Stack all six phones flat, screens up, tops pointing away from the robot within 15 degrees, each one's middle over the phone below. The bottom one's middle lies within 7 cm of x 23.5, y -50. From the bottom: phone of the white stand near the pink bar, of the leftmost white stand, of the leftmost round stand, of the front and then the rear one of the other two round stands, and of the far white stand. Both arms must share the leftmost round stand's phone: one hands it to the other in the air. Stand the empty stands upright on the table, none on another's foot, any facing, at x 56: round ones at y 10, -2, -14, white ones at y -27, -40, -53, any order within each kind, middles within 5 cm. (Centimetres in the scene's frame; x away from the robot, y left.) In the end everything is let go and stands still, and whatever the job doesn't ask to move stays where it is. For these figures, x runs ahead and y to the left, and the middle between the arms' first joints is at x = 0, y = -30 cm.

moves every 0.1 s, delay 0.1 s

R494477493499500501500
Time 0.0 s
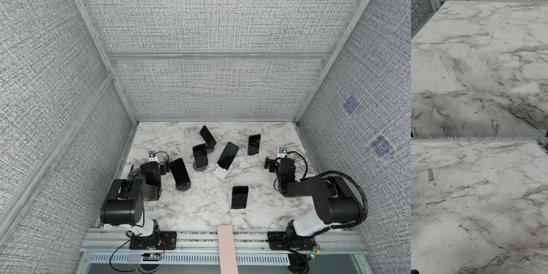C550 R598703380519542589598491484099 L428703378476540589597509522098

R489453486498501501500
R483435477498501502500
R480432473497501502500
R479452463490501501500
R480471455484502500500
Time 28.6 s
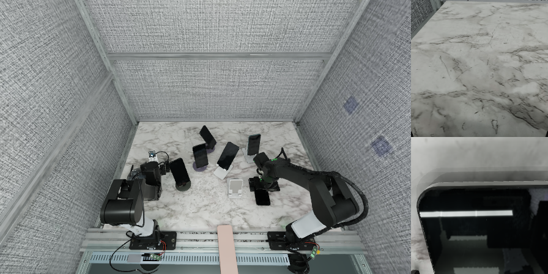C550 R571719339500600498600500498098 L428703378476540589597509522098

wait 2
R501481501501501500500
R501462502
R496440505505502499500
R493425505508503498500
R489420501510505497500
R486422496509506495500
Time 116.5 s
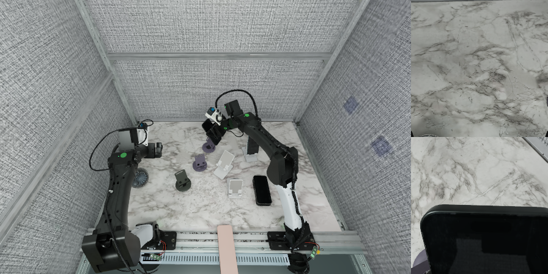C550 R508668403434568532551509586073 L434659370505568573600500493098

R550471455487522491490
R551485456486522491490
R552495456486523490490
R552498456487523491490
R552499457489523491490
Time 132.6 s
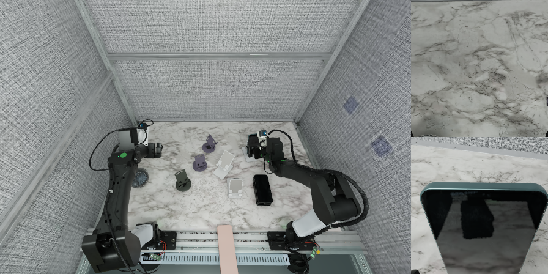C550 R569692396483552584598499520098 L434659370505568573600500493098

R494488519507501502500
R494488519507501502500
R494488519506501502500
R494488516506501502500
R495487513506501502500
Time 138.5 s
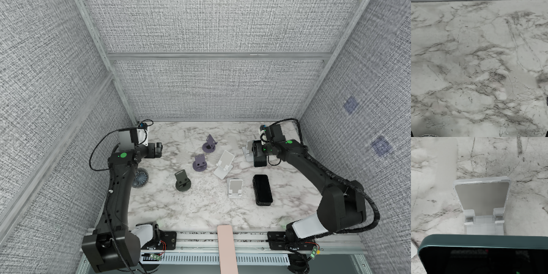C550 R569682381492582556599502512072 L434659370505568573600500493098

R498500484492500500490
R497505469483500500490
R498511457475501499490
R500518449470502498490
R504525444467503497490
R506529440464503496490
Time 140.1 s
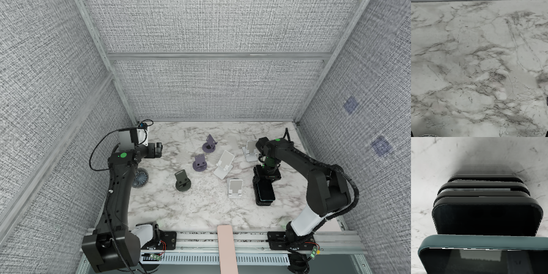C550 R572704343500598482600500500072 L434659370505568573600500493098

R505516480491498497490
R505511479491498497490
R505505486494499498490
R504502494497499498490
R505502492496499498490
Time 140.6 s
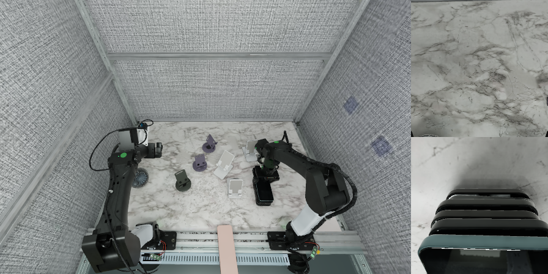C550 R571706345499599484600501500072 L434659370505568573600500493098

R505502491495499498490
R504502490495499498490
R504502489494499498490
R505502487494499497490
R505502487494499497490
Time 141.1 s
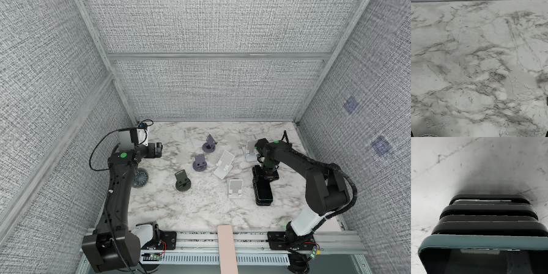C550 R571706346499599487600501500072 L434659370505568573600500493098

R505502486493499497490
R505502485493499497490
R505502485493499497490
R506502484492499497490
R506502484492499497490
R506502484492499497490
R506503484492499497490
R506503484492499497528
R505502484493499497528
R505502485493499497524
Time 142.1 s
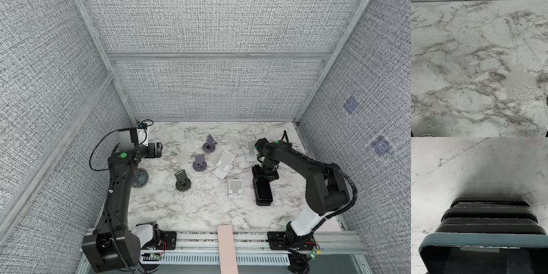C550 R571706347499599487600501500097 L434659370505568573600500493098

R505502485493499498500
R505502485493499498500
R505502485493499498500
R505502485493499498500
R505502485493499498500
R508485481492498497500
R511468478491498496500
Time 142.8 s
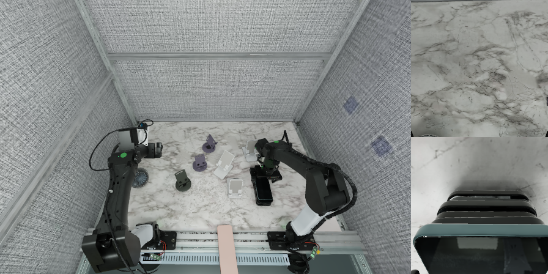C550 R572706344500599483600500501098 L434659370505568573600500493098

R509468491501497497500
R506474505512496499500
R505484515520496500500
R503492524524496501500
R502498530526496501500
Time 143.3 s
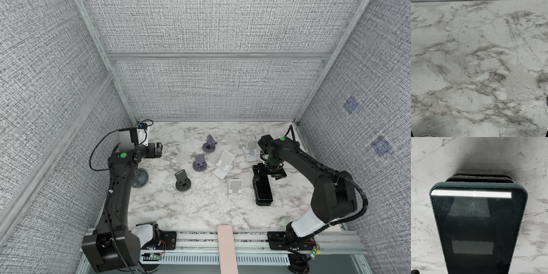C550 R573696346500600497600500505098 L434659370505568573600500493098

R500499535528495502500
R499496539530495502500
R498493543532496503500
R498490545533496503500
R499489546534496503500
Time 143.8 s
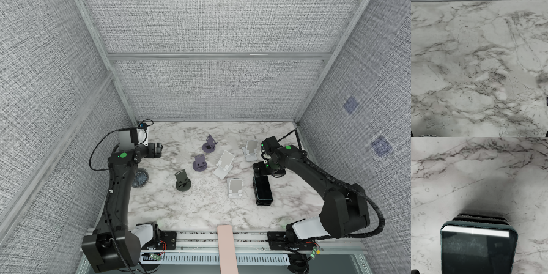C550 R573696356497596526599500511098 L434659370505568573600500493098

R499486547535497503500
R499483548536497504500
R494480549536496506500
R491477548537494508500
R490479548536494507500
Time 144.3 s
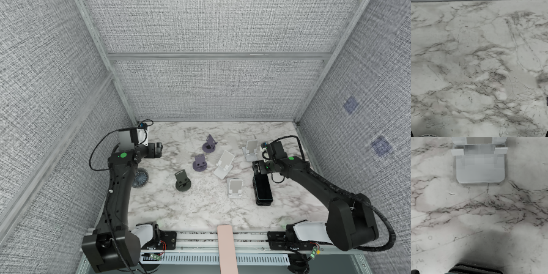C550 R573697366492585552599500516098 L434659370505568573600500493098

R492480548535494507500
R493479539529496506500
R494479530522497505500
R495476523516499504500
R497474519513501503500
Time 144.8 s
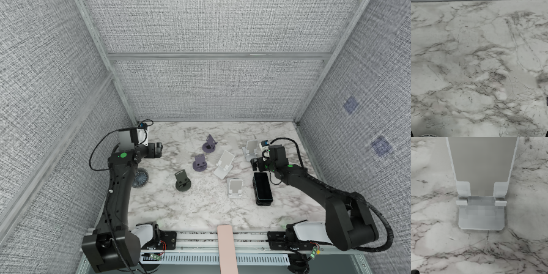C550 R572695375487571569598499520098 L434659370505568573600500493098

R498478515510502503500
R498479514510502503500
R498479514510501503500
R498479514510501503500
R497479514510501503500
R497479514510501503500
R497479514510501503500
R498479514510501503500
R498479514510501503500
R498480513509501503500
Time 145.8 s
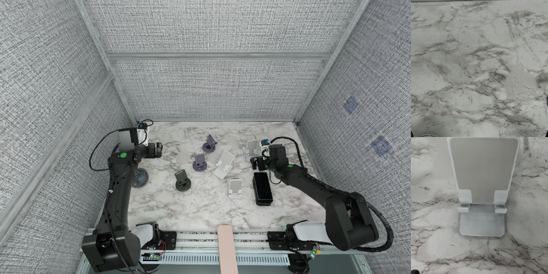C550 R571695375486570570598499520098 L434659370505568573600500493098

R498481512509501503500
R498481512508501502500
R498482512508501502500
R498482512508501502500
R498484511508501502500
R499484511508501502500
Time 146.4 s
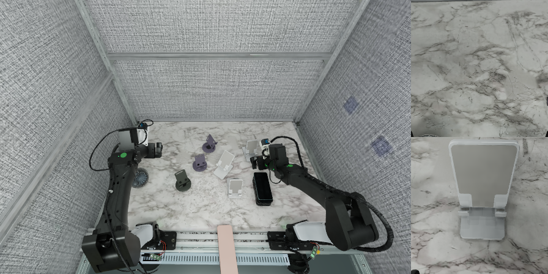C550 R571694376486569571598499520098 L434659370505568573600500493098

R499484511508501502500
R499484511508501502500
R498484510508501502500
R498484510508501502500
R499485509507501502500
R500487509506501502500
R499487508506501502500
R499487508506501502500
R499487508506501502500
R499487508506501502500
R499487508506501502500
R499487508506501502500
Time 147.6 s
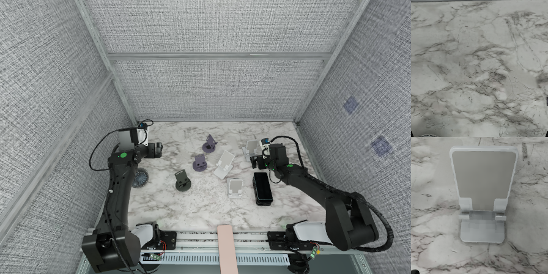C550 R571693377486568572598499520098 L434659370505568573600500493098

R499489507505501502500
R500491505504501501500
R500493503
R500495502
R500496501
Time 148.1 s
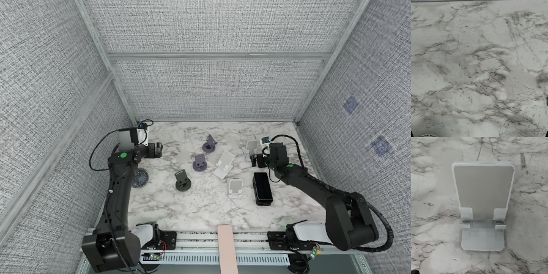C550 R571691378486565575598500519098 L434659370505568573600500493098

R500496501
R500496501
R500496501
R500496501
R500496501
R500497501
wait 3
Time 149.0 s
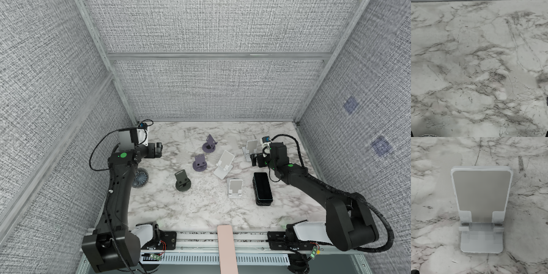C550 R571690379486564575598500518098 L434659370505568573600500493098

hold
R497500514
R493500529
R492501532500501500500
R492509533
R494513529
R494515530
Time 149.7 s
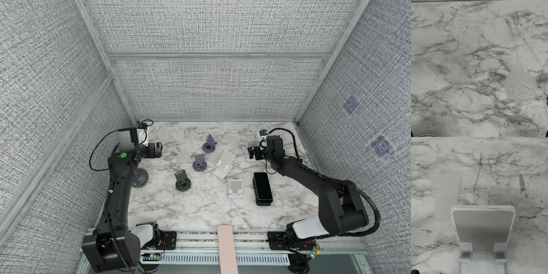C550 R568689392486563577598500518098 L434659370505568573600500493098

R496513520
R497514515
R498515512
R497517514499501499500
R497518512
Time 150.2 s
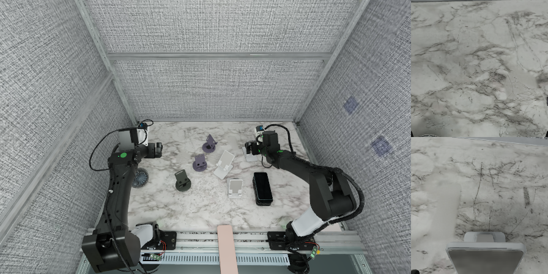C550 R567691398487562577599499517098 L434659370505568573600500493098

R498516510
R499514509
R499513509
R499514508
R499516507
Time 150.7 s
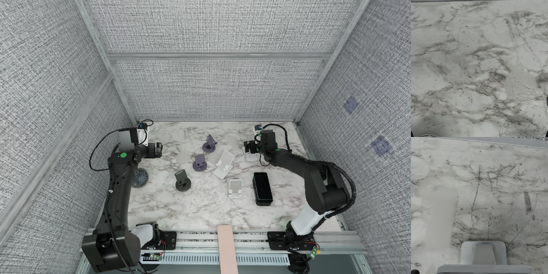C550 R566693402487562578599499517098 L434659370505568573600500493098

R499515505
R499513502
R499511501
R500511500
R500511500
R500511500497500500500
R500511500497500500500
R500512500497500499500
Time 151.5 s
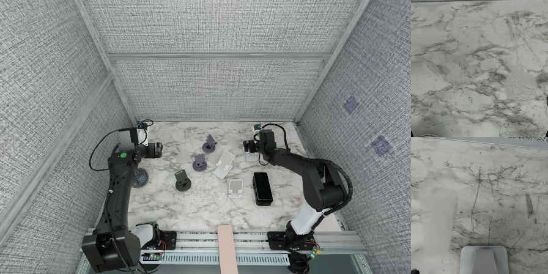C550 R566694403487561578599499516098 L434659370505568573600500493098

R499512499497499499500
R499513499497499499500
R500513499497500499500
R500513499497499499500
R500513499497499499500
R500513499497499499500
R499513499497499499500
R499513499497499499500
R499512499497499499500
R499510499
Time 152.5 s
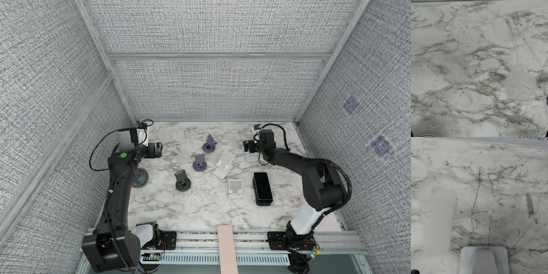C550 R566694403488562578599499516098 L434659370505568573600500493098

R499509499
R499509498
R499509499
R499509499
R499509499
R499509499
R499509499
R500508499
R500505499
R500502499
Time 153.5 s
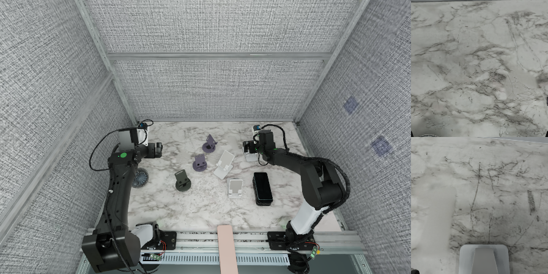C550 R566696403488563577599499516098 L434659370505568573600500493098

R499502499
R499502499
R499502499
R499501499
R499501499
R500502499
hold
R500502499
R500502499
R500501499499500500460
R500501499499500500460
R500502499499500500460
R500501499499500500460
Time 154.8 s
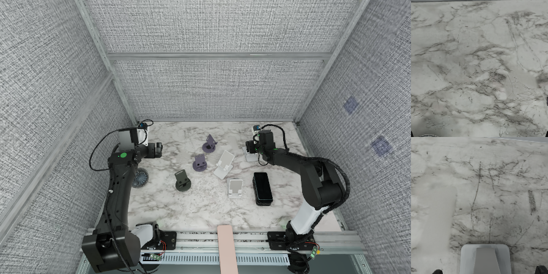C550 R566696403487563577599499517064 L434659370505568573600500493098

R500501499499500500460
R500501499499500500460
R500502499
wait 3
R499493498
R499484497498499500490
R499472497
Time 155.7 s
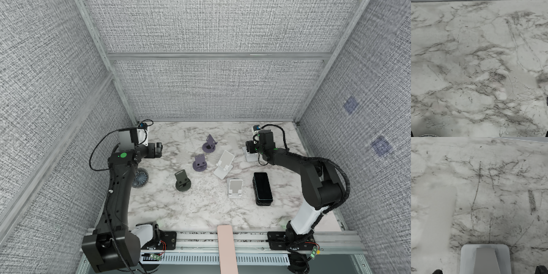C550 R566696403488565575599499517064 L434659370505568573600500493098

R499460498
R499463499
R501470499505501501490
R501480498504501501490
R501487498503500501490
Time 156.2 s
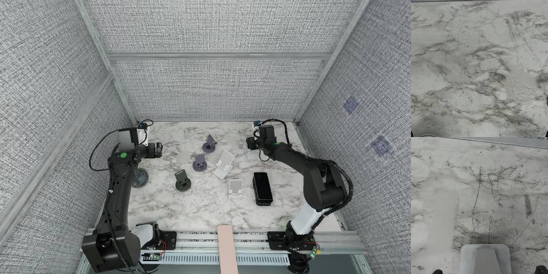C550 R566690403488566574599499517064 L434659370505568573600500493098

R501487498503500501490
R500486498504500501490
R501486499504500501490
R500486499504500501490
R500486498504500501490
R500486498504500501490
R500486499504500501490
R501486499504500501490
R501486499504500501490
R500486498504500501490
R500486498504500501490
R507486520503499501490
R515487542502497501490
R522490561503497501490
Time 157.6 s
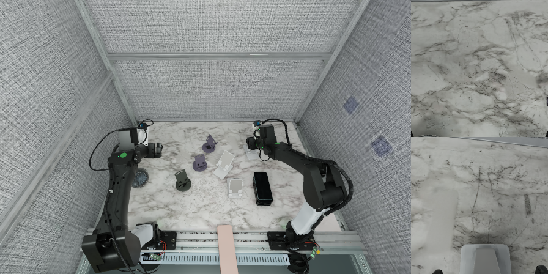C550 R568688411488566574599499517064 L434659370505568573600500493098

R526498564502498501490
R516517540502497501490
R505529520502496501490
R497527505502497501490
R495518502504499501490
